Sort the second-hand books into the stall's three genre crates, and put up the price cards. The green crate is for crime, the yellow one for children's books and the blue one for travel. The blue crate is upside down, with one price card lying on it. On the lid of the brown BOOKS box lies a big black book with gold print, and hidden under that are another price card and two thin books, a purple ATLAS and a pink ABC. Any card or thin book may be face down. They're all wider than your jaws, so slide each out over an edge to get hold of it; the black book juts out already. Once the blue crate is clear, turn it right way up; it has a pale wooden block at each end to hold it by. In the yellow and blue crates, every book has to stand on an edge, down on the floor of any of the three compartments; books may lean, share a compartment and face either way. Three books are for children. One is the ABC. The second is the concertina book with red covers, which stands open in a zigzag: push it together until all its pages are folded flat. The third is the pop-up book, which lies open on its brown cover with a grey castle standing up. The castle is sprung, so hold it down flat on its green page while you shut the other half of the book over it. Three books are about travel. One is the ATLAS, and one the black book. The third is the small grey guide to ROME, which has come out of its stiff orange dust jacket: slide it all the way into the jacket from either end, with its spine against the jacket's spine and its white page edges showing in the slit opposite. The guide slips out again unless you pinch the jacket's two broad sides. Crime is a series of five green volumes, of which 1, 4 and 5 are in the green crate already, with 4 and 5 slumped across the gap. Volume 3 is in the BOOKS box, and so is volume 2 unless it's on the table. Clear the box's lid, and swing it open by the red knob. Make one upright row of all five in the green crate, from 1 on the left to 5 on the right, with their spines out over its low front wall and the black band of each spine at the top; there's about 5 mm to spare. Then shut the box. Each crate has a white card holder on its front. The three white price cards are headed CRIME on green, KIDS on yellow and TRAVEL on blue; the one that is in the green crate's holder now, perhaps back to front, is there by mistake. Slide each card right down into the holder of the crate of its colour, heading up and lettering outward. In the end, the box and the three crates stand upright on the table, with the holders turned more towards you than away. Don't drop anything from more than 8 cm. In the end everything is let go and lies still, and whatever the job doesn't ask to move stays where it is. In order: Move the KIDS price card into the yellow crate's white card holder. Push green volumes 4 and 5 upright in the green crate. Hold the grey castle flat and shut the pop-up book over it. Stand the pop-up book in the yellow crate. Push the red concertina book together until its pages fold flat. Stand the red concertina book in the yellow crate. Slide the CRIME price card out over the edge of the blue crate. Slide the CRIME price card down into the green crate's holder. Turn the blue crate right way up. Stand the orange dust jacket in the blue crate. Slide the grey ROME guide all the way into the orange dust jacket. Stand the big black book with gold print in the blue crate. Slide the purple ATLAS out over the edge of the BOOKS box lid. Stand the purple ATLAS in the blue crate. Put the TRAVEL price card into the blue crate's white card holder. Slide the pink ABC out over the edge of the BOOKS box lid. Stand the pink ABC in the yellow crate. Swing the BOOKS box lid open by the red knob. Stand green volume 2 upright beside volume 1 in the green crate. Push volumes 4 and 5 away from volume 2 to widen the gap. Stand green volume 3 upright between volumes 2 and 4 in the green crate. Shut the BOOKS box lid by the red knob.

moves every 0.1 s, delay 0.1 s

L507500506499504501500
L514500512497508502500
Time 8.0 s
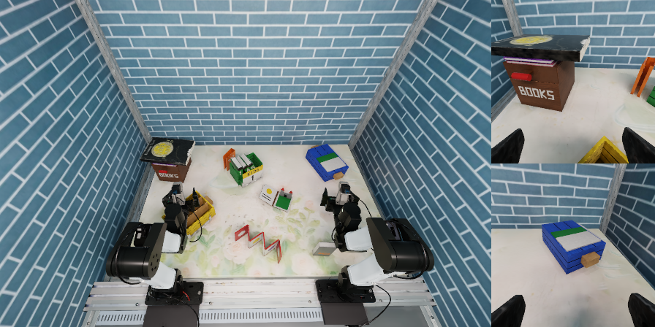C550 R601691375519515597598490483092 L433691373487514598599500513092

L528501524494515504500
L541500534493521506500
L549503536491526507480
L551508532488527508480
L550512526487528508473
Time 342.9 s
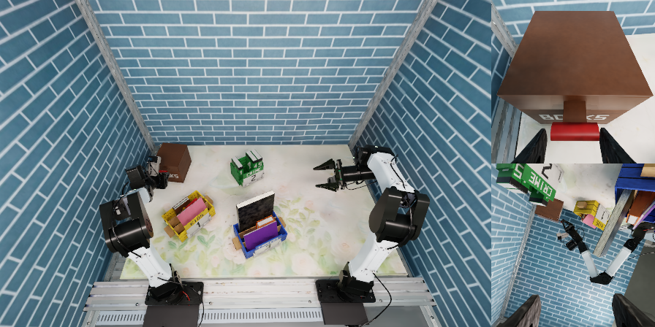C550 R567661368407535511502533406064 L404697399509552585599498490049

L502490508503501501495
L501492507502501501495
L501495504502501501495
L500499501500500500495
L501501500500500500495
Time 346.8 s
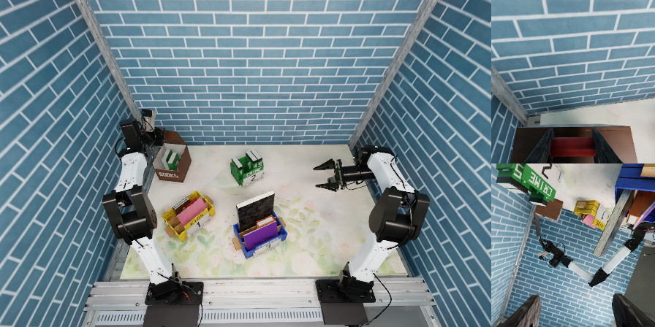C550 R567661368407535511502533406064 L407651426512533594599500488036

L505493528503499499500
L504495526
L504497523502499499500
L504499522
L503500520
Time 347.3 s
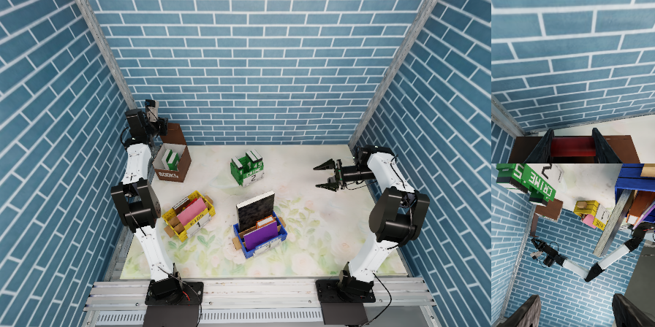C550 R567661368407535511502533406064 L409647439512528595599500488036

L503501518
L502502513
L502503510
L502503509
L502503510
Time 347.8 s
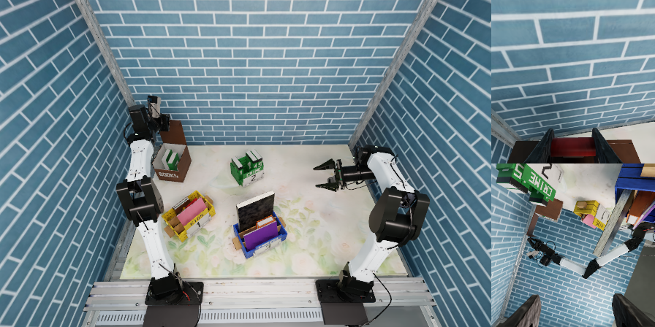C550 R567661368407535511502533406064 L409646445512527595599500488036

L502503509
L502503509
L502503509
L502503508
L502503505
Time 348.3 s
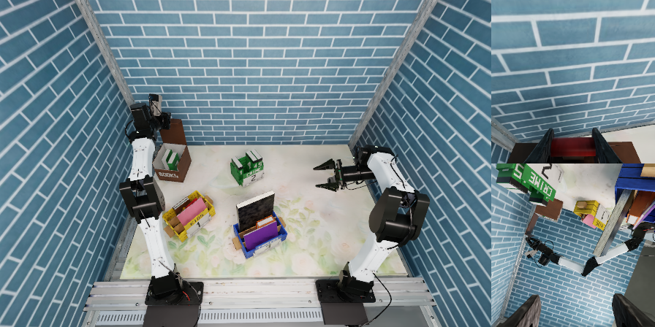C550 R567661368407535511502533406064 L410646448512528595599500488036

L501503503
L501503503
L502503502
L502503502
L501503502
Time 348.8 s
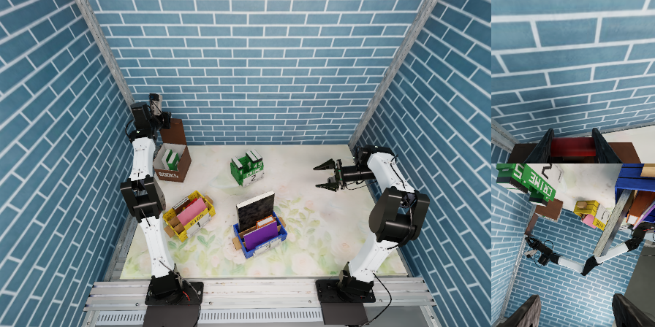C550 R567661368407535511502533406064 L410646448512528595599500488036

L501503502
L501503502
L501503502
L501503502
L501502501
L501503500
L501502500
L501502500
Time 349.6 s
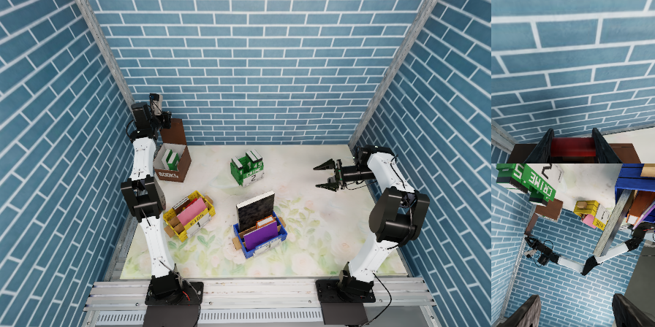C550 R567661368407535511502533406064 L410647449511527596599500488036

L501502500
L501502500
L501502500
L501502500
L501502500
L500502500500501500524
L501502500500501500524
L500500499500500500514
L497496498
L496494498
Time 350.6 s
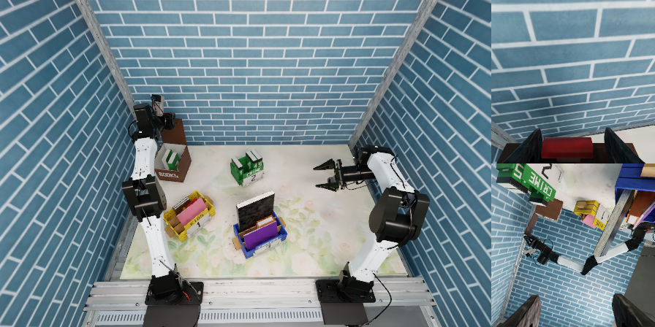C550 R567661368407535511502533406064 L411649449512529595599499488059

L496494498
L495488491
L495481484
L494478473
L493475463
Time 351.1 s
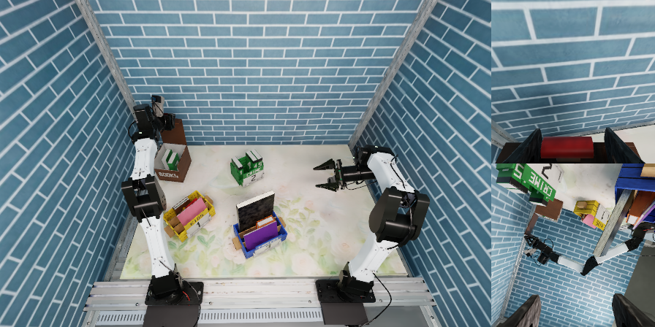C550 R567661368407535511502533406064 L411649448511529595599499488059

L493471456
L493465453505501502500
L495471460506501503500
L496479467507502503500
L498493471507502504500
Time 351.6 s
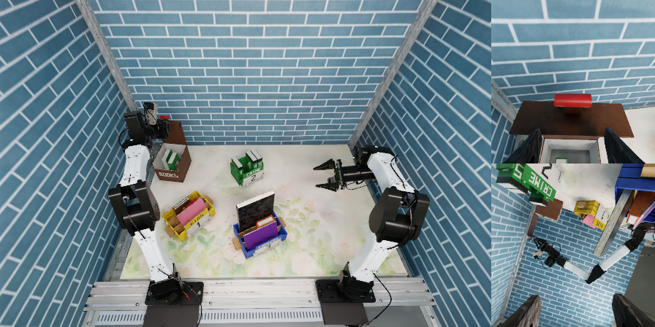C550 R567661368407535511502533406064 L408650433511534593599496490059

L498505472505502504500
L497503476506502504500
L496498476507502505500
L495495475509502505500
L496493474509502505500
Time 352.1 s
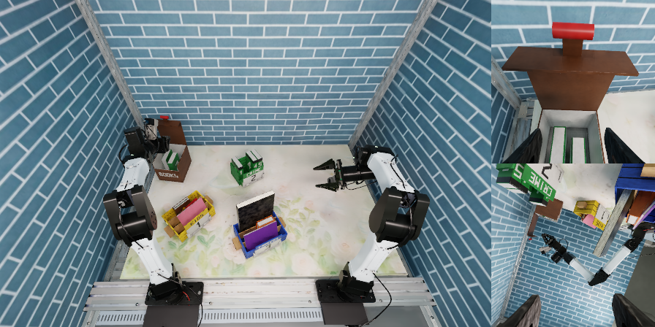C550 R567661368407535511502533406064 L408663422512539591599494490059

L496495474508502505500
L496498475508502506500
L496499476508502506500
L496501476507502506500
L495502476507502505500
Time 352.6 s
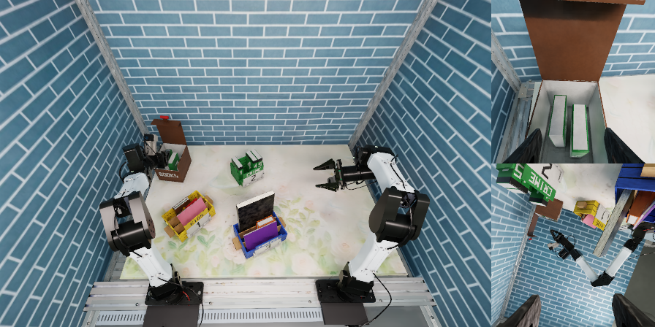C550 R567661368407535511502533406064 L407675411511540591599494490059

L495501477507502505500
L496500479507502505500
L497497483508502506500
L497493486508503506500
L497490488508503506500
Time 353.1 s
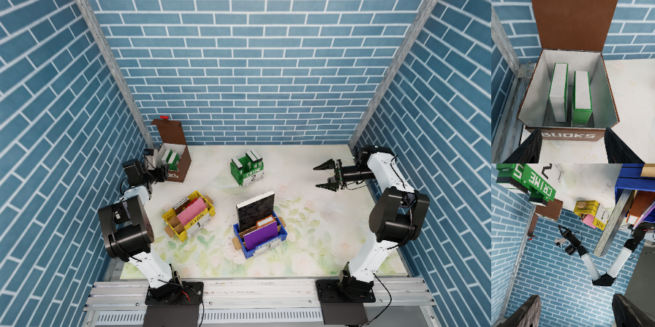C550 R567661368407535511502533406064 L405686401511543590599494491059

L497487491508502505500
L498483494507502505500
L499483496507502505500
L498483496507502505500
L498486494506502504500
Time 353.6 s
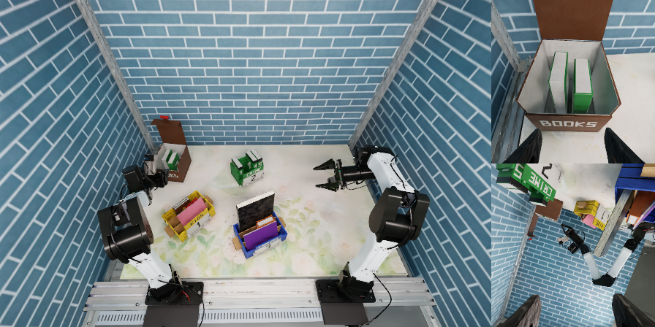C550 R567661368407535511502533406064 L405689398511542590599495490059

L498487494506502504500
L498487495506502504500
L498486495506502504500
L498484497506502504500
L498482498506502504500
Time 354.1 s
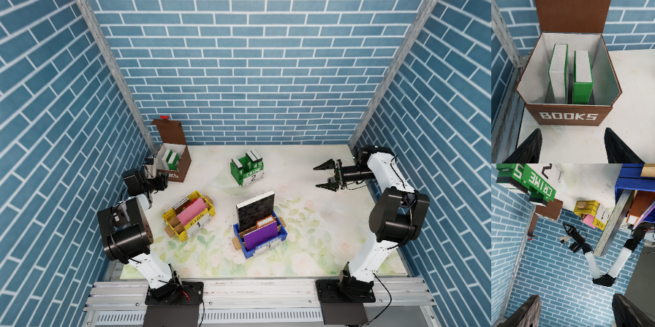C550 R567661368407535511502533406064 L405692396511542590599495490059

L499480500506502504500
L499481500506502504500
L499481500505502504500
L499481500505502504500
L499483500505501503500
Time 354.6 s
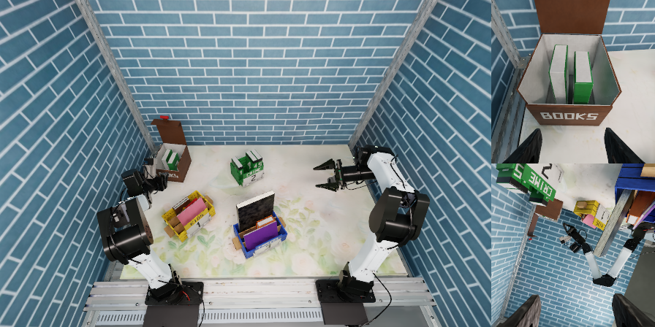C550 R567661368407535511502533406064 L405691395511541591599497489059

L499489500503501502500
L499496501
hold
hold
hold
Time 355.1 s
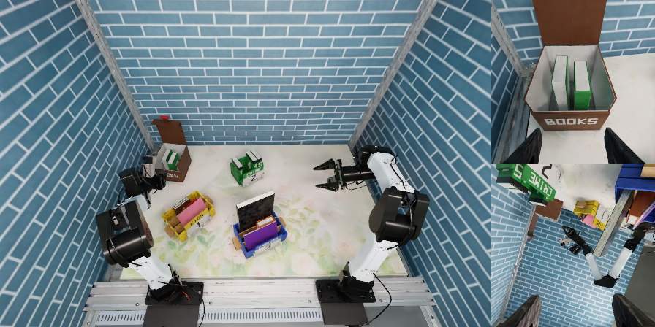C550 R567661368407535511502533406064 L404687395511538592599500488059

L504503506497500500492
L507505511494500500492
L509506514492500500495
L508508513492499500500
L507516509491499500500
L505521507490498500500
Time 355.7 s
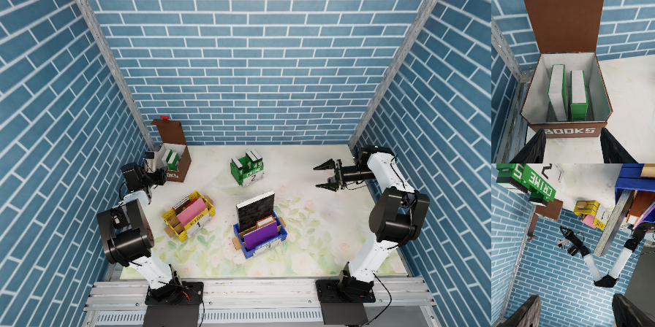C550 R567661368407535511502533406064 L406684399512539591599501487052

L504521508490498500500
L505517509491499500500
L505515509491499500500
L504515508492499500500
L503515505493499500500
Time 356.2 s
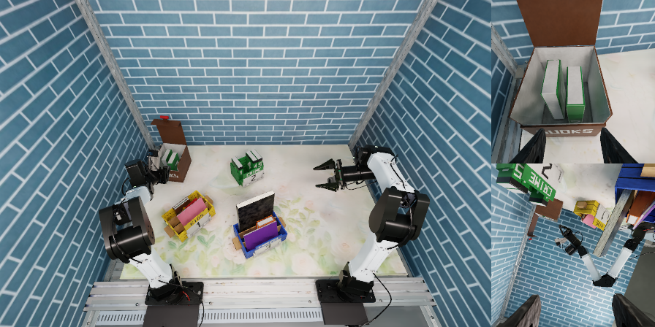C550 R567661368407535511502533406064 L408686401512545588599500487052

L502516503494499500500
L501514502495498500500
L501513502496499500500
L502512503496499500500
L502512503496499499500
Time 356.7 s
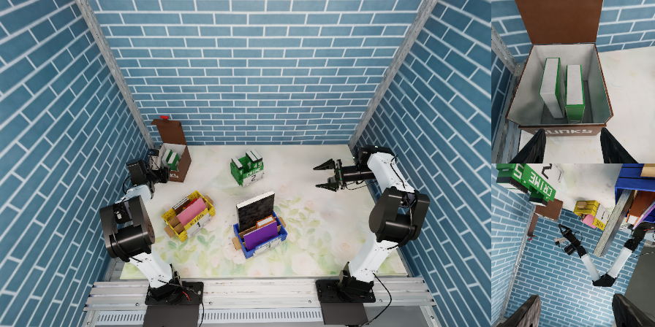C550 R567661368407535511502533406064 L408687402511547587599501487052

L501510502496499499500
L500505501
hold
hold
hold
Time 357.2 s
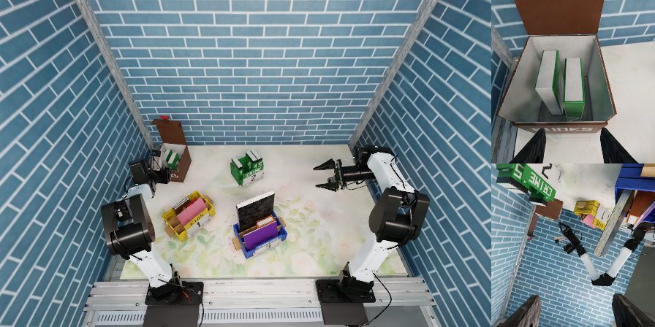C550 R567661368407535511502533406064 L409690402511550586599500488052

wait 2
L502504508
L503508515
L504512522
L503513525
L501510524
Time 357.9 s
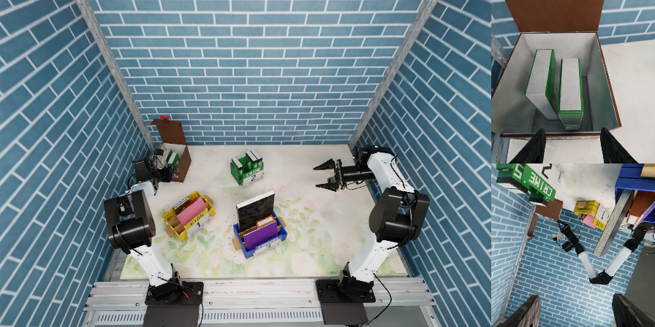C550 R567661368407535511502533406064 L410694406512552585599499487052

L499506523503499501500
L498501515504499501500
L498497509504499501500
L498495504503499501460
L498495503503500500460
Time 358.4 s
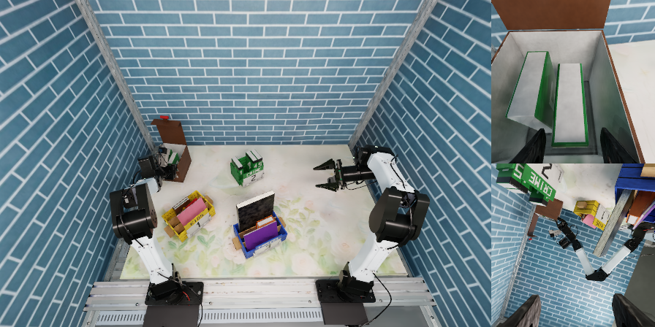C550 R567661368407535511502533406064 L411697412511552585599499487043

L499496503502500500467
L499496503502500500475
L499496503502500500475
L499496502502500500475
L499496502
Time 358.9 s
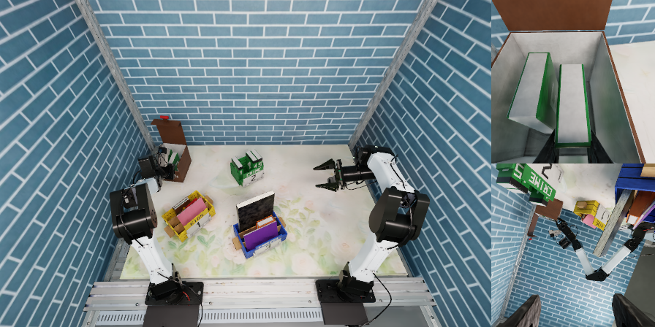C550 R567661368407535511502533406064 L411697412511552585599499488026

L499496502
L499488501
L499479500
L499468499
L499459497
L499451494
L501444492503500501490
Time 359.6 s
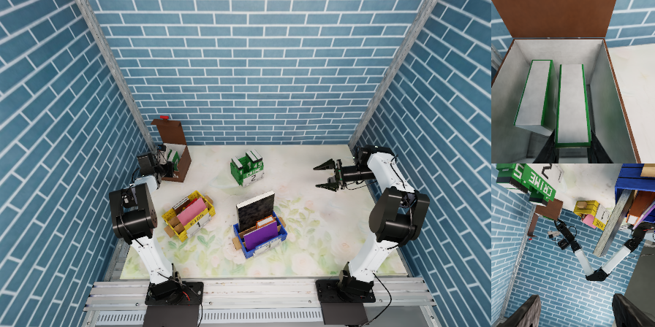C550 R567661368407535511502533406064 L410694413511553584599498488026

L501441491503500501490
L501443491
L501451490
L501458489
L501470489
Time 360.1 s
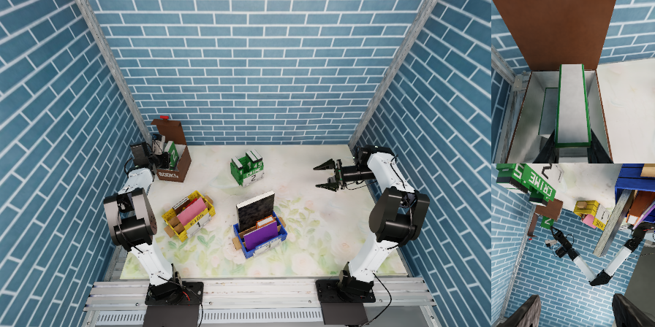C550 R567661368407535511502533406064 L410678414511551585599499488026

L501478490
L501481491
L500481492
L500479493503500501490
L500478494504501501490
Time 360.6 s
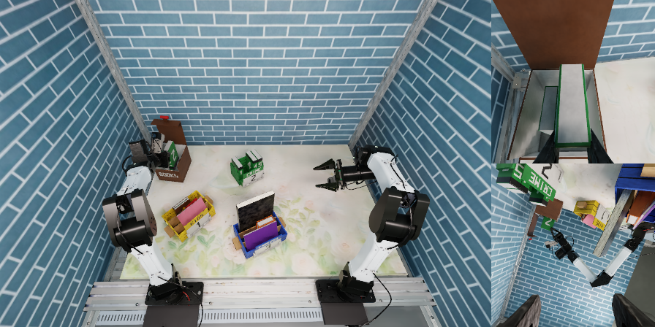C550 R567661368407535511502533406064 L410677412511553584599498488026

L499479495504500501490
L499484497503501501490
L500493498
hold
L501505499
